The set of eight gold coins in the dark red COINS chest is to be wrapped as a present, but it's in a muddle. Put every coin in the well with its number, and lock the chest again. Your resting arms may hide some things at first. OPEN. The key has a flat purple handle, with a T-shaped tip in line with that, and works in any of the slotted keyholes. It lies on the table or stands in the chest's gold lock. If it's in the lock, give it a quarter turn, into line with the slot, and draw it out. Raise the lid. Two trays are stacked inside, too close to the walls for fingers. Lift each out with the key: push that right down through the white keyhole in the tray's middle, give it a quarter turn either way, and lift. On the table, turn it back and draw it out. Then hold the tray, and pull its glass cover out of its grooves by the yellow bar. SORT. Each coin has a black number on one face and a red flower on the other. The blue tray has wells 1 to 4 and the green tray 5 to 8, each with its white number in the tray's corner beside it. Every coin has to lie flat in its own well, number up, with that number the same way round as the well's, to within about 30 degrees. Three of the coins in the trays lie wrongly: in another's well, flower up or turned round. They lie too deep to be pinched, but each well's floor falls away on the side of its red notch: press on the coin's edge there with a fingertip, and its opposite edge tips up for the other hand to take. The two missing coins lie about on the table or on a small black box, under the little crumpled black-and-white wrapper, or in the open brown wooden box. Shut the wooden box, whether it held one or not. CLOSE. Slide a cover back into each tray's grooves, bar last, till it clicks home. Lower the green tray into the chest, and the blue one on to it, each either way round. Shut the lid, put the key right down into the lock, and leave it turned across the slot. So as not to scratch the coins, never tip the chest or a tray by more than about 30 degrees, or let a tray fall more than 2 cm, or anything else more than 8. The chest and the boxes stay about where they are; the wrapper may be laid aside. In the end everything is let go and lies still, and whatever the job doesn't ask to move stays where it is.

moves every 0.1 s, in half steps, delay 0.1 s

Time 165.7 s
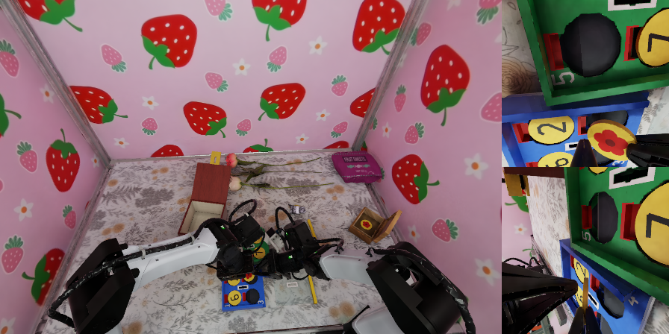C547 R507687314415552492552585506004 L495689314517598502598483510000

R552454506511498485498 L479420490502508498500
R577468516528496476498 L479422490504512498500
R603500518547492459498 L467426491506518498500
R621528517560486446498 L454432492508520501500
R629542520567482437498 L448444492508524501500
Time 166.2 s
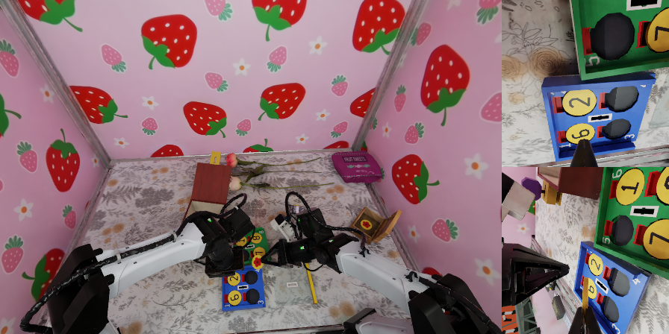C547 R519675320420560505559575532004 L489681312515599500599485503000

R633542524571478431498 L445456488508526503500
R634538528572474427498 L439466485508526505500
R634534528572472423498 L437470483508526507500
R636532530568470419498 L437470485508526507500
R636530530567468417498 L437470487508526507500
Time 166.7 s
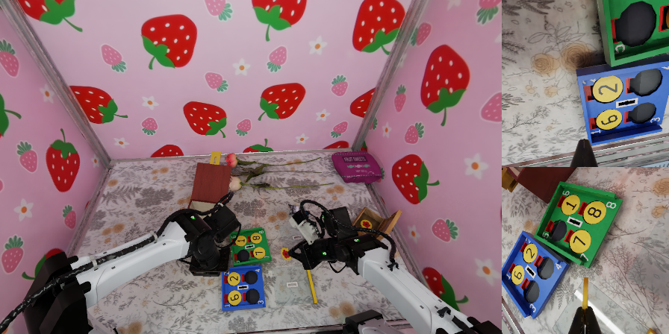C547 R541677327443576531570524567004 L478680310511599499599489490000

R638532531561468414498 L437472487508526507500
R638532529557468412498 L437474487508528507500
R637538525551468408498 L437474487508528507500
R634538526549470405498 L437474487508528507500
R634538532548470403498 L437474487507528509500
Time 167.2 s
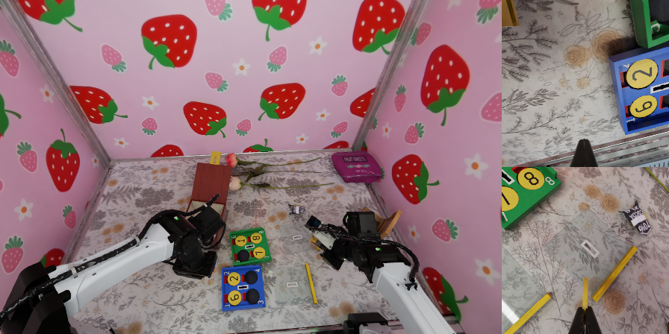C547 R561678333469579553555469577004 L469679309508600499597492477000

R634536536548472403498 L437476485507528509500
R606562530546474401498 L437476485505528508500
R579584522544476399498 L437478485505528508500
R549580516532486424498 L437478485505528508500
R541554519524498450498 L437478483505528508500
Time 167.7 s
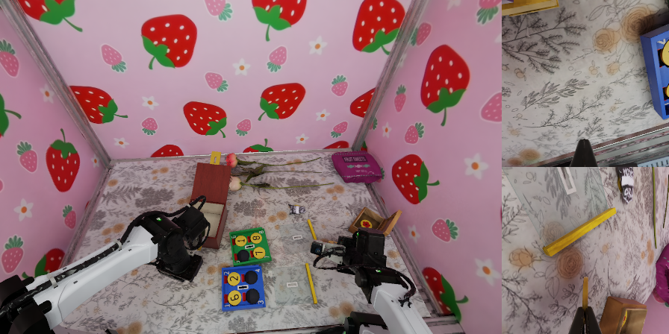C547 R575694334495572569512432572003 L458679308503600499593497464000

R540506531522508472498 L455478487506522506500
R532494525517510483498 L471478490506516504500
R527498510509510489498 L485480493504510502500
R524506500505512490498 L488482495504506500500
R525512494499512492498 L490482495
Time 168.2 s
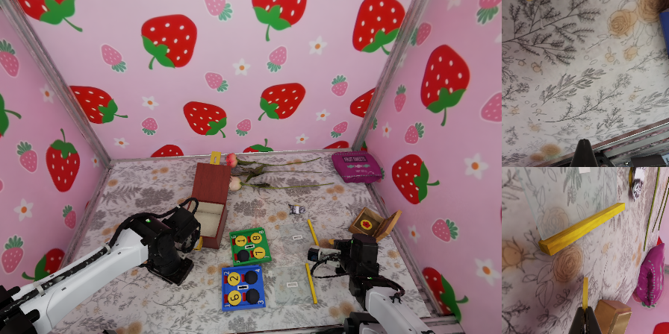C547 R577693339500565576504424565003 L453678306501600499590499456000

R525516492496512494498 L492482495
R521516492496510496498 L492484495
R515512493496508496498 L494488498
R510508495498506498498 L498494500
R506502498
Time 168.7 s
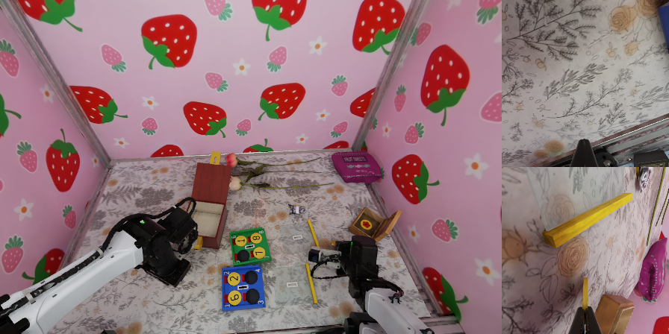C547 R580695338505566575504425566004 L452676305500600500589499455000

L502498504
L504498504
L504498504
L502498504
L502498504
L502498504
L502498504
L504498502
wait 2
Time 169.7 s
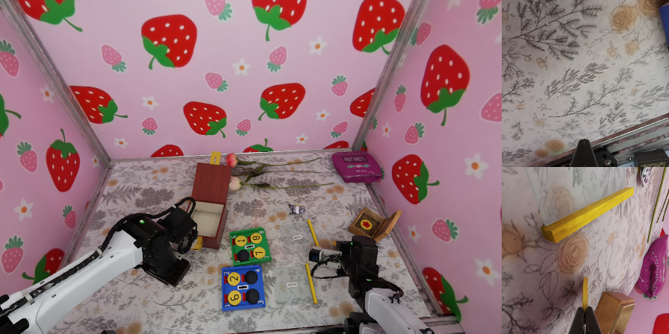C547 R580695338505566575505425566004 L452676306501600500589499455000

R498500500500500500516
R498500500500500500516
R498500500500500500512
hold
R499498490
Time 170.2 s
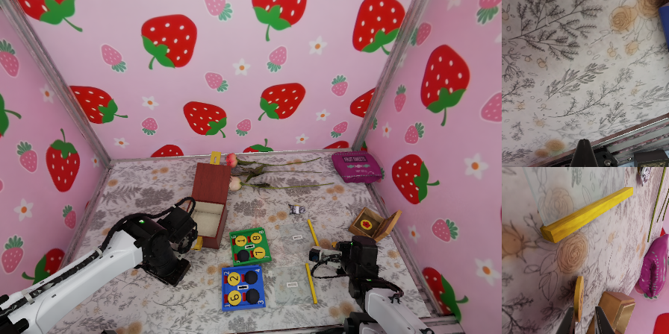C547 R580695338505566575505425566018 L452676306501600500589499455000

R499494482
R498492474
R496498468
R496502470490498501506
R498504474486500501506
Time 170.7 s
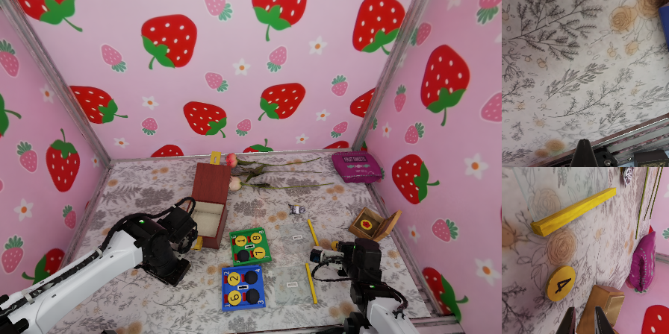C547 R580690336506561579505421561020 L452676306501600500589499455000

R498498480471510512510
R499488488458520525507
R502480502447534534510
R500490502439542539506
R498512496429550541510
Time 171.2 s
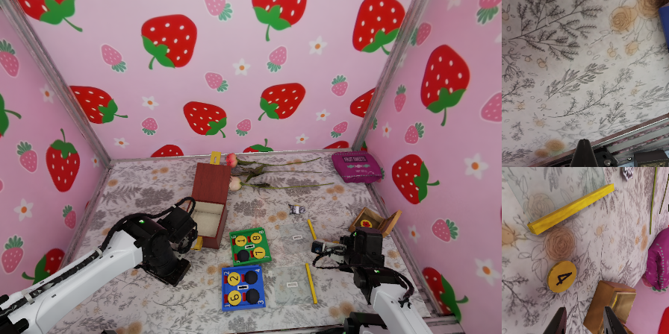C547 R580687338505577563523438575036 L452676306501600500589499455000

R499520490427556539507
R497522486425560532510
R497518484426564528506
R498520478424566522509
R498518474422568518506
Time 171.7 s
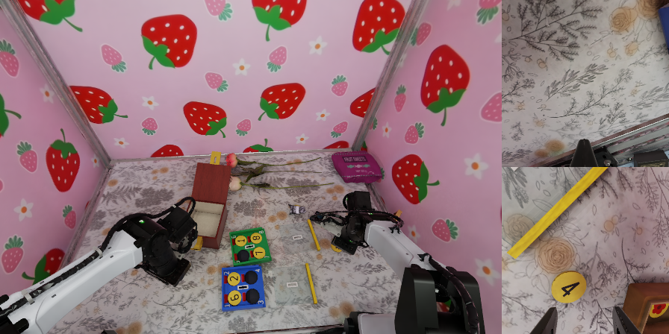C547 R580691344502598520563483576052 L452676306501600500589499455000

R497512464439548511500
R495504456457530507500
R494496449474514504500
R495494458480506502500
R496492468484502503500
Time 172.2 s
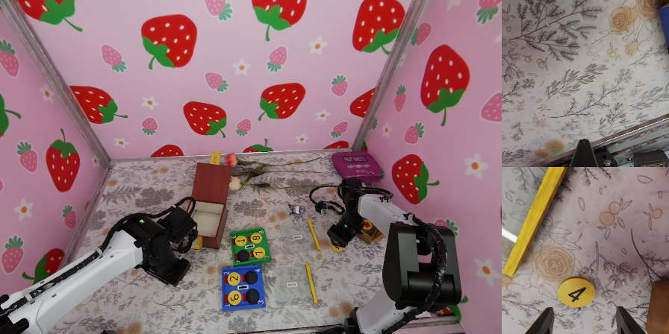C547 R580693343500600504576497565054 L452676306501600500589499455000

R496492472486500503500
R496492478488498501500
R497494482492498501500
R497498488
R499500492
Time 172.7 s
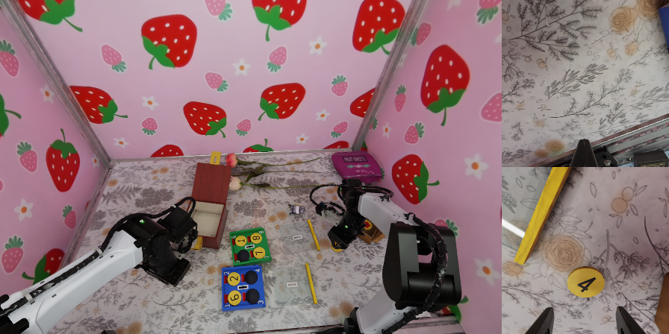C547 R579692340500600499576501565054 L452676306501600500589499455000

hold
hold
hold
hold
R500512506502466500500
R499524508502432500500
